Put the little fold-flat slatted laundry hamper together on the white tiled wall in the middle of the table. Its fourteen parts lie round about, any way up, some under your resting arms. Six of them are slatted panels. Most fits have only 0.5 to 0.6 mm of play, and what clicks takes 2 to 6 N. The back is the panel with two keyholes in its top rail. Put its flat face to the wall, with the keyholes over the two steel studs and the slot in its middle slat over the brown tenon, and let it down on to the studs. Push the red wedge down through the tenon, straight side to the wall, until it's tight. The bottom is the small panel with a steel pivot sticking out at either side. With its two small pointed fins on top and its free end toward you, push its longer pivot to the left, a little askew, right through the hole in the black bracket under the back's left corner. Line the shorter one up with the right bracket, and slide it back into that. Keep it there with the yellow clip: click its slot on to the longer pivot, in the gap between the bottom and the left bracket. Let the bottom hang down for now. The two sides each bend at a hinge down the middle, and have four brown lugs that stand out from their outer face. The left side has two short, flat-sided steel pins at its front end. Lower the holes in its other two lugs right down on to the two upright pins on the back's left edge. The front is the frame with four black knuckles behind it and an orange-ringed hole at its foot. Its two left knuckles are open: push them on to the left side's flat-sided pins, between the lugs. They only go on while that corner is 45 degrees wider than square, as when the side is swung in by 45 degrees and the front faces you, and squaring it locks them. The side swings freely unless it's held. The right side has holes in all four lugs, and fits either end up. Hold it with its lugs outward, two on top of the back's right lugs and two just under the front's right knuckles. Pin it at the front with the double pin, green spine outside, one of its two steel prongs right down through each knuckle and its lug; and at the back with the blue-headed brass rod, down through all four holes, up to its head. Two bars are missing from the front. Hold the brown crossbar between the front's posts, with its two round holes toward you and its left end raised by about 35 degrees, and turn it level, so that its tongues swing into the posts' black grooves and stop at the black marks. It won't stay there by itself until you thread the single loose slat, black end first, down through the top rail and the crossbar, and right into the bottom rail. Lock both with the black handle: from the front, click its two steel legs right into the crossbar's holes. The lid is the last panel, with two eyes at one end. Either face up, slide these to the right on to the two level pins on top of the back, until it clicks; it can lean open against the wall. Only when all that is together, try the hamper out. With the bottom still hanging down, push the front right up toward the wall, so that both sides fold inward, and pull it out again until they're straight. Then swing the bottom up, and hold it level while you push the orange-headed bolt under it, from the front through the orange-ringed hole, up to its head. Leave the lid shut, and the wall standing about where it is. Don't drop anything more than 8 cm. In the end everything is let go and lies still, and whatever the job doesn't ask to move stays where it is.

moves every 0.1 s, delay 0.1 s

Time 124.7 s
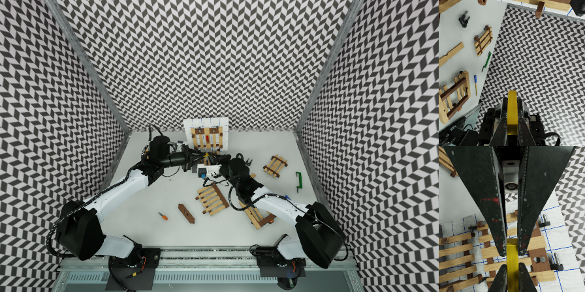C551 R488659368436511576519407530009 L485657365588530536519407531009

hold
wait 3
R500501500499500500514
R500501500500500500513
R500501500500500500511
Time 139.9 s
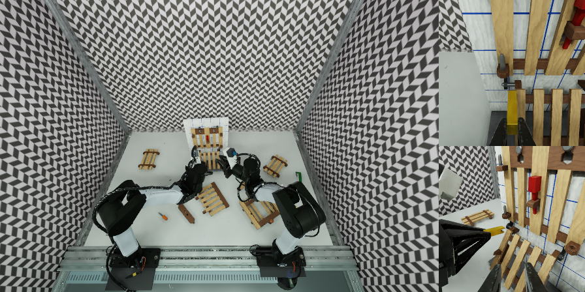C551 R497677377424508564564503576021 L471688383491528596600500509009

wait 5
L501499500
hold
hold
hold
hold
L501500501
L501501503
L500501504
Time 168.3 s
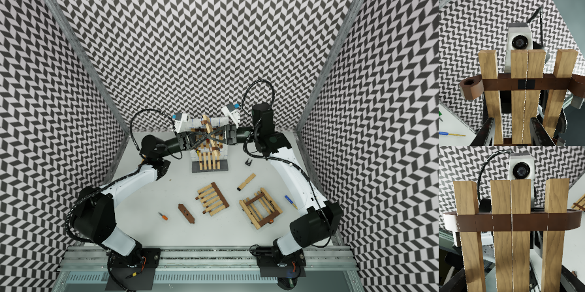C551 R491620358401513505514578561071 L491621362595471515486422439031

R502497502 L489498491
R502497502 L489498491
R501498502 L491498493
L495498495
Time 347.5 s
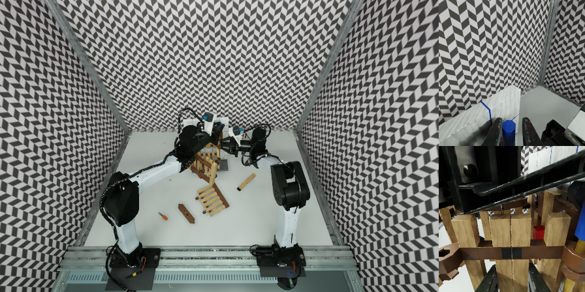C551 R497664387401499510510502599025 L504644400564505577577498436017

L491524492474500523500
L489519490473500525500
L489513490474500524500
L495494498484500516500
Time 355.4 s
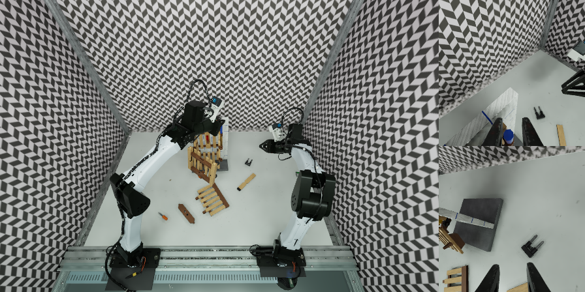C551 R560685397451569553586546520025 L504638399559541569576500435017

R571537461470515475500
R569534456470513476500
R567528451471509478500
R565525447472507479500
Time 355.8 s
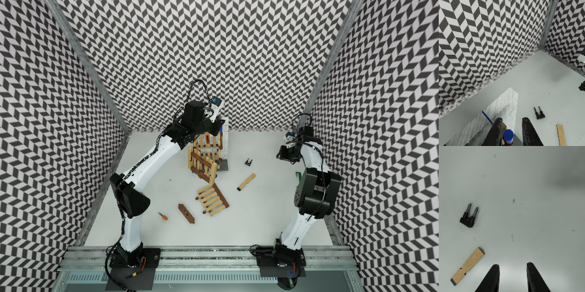C551 R584697386479592535596525491025 L504638399559541569576500435017

R561522446474504482500
R557520446475502485500
R545519455480501490500
R535517464484501495500
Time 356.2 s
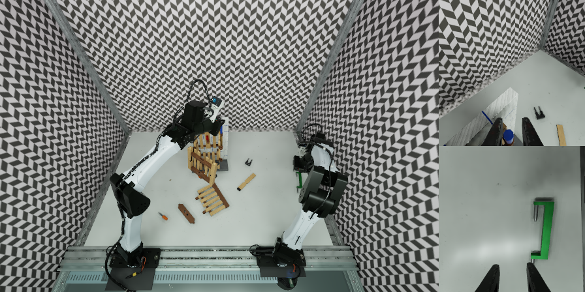C551 R604706370498599511598505479025 L504638399559541569576500435017

R520516475489499498500
R510517481492498500500
R501512489495496501500
R497507493497496502500
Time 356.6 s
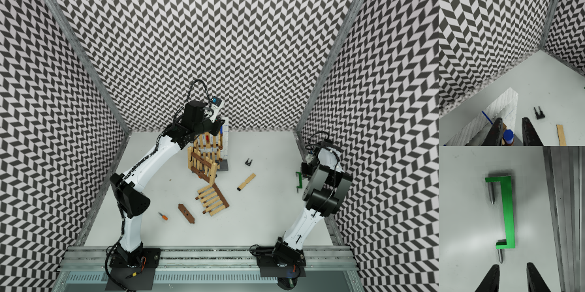C551 R611711363501600502597500476025 L504638399559541569576500435017

R496503498499496502500
R496501499499497502500
R495501498499497502500
R495501498499498502500
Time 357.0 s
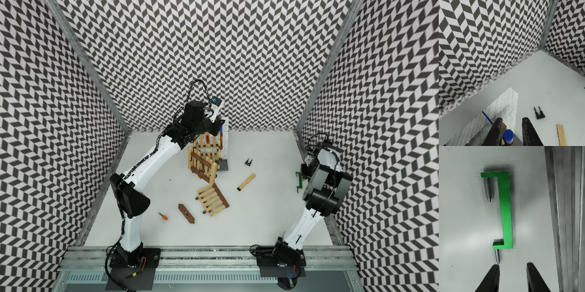C551 R611711363501600502597499478025 L504638399559541569576500435017

R495501498499498502500
R495501498
R496501499
R498501499
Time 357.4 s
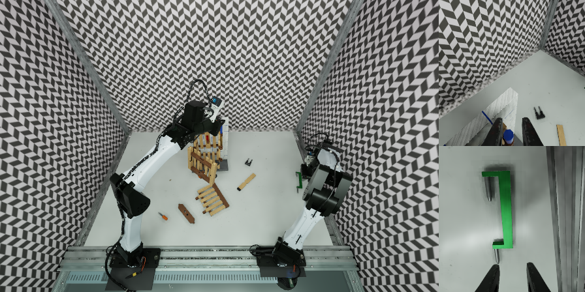C551 R611711363501600501598499479025 L504638399559541569576500435017

hold
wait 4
R497507501
R496513501
R497516502
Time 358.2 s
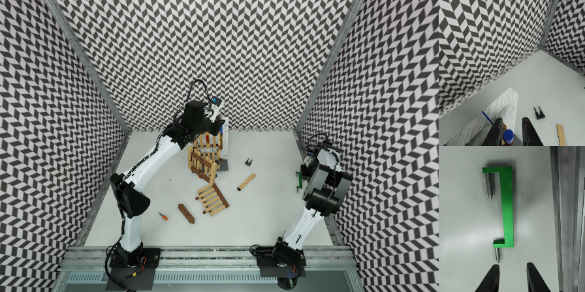C551 R610713361500600499598500479025 L504638399559541569576500435017

R499513505
R500509508503500499500
R500507508503500499500
R499508508503500499500
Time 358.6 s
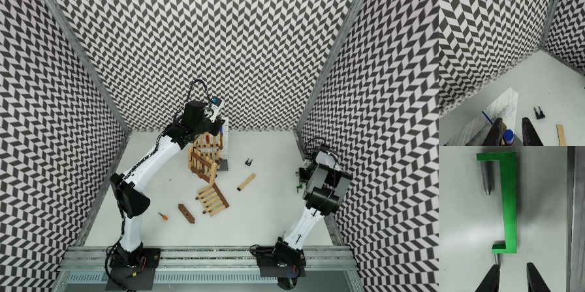C551 R610717361499600498598501479025 L504638399559541569576500435017

R499509507
R499509507
R499506507
R500503507
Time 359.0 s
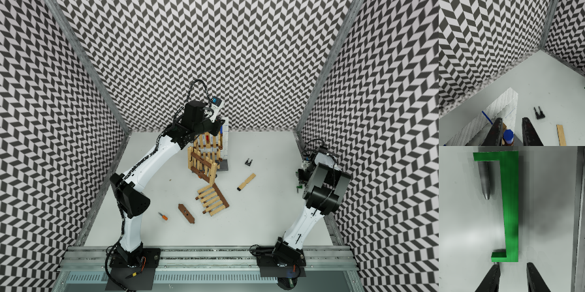C551 R609720361499600498598501480025 L504638399559541569576500435017

R500501507
R500500506
R499500506
R499500504
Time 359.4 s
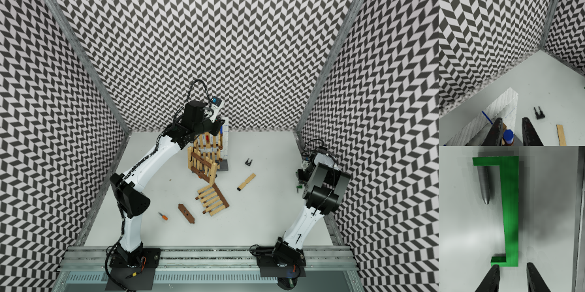C551 R609721362499600500598500480025 L504638399559541569576500435017

R499500503
hold
hold
hold
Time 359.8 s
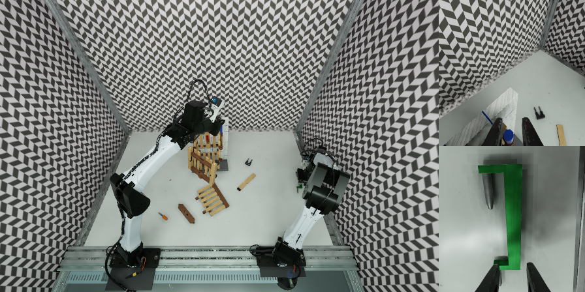C551 R609721362500600501598500480025 L504638399559541569576500435017

hold
R500503500
R501506500
R501506500
R501508501
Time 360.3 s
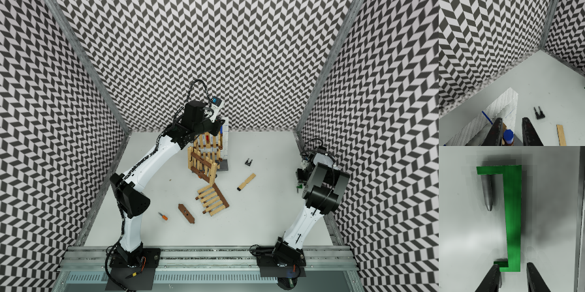C551 R609722362500600500598500479025 L504638399559541569576500435017

R501508501500499499500
R501507501
R501505501
R502502501
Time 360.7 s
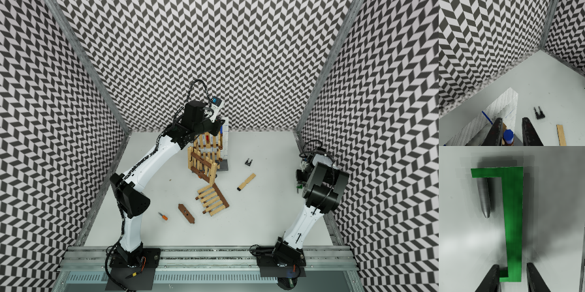C551 R609724363500600500598500480025 L504638399559541569576500435017

hold
hold
hold
R501500499500500499476
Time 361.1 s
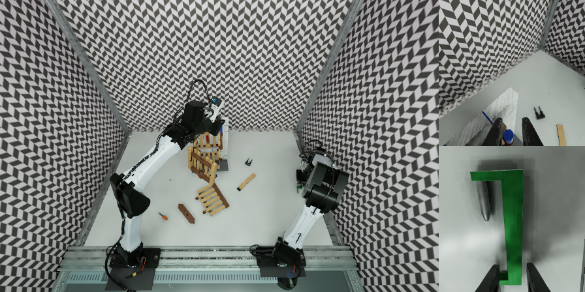C551 R609724363500600501598500480025 L504638399559541569576500435017

R501500499500500499476
R501500499500500499489
R501500499500500499489
R500500499500500499489
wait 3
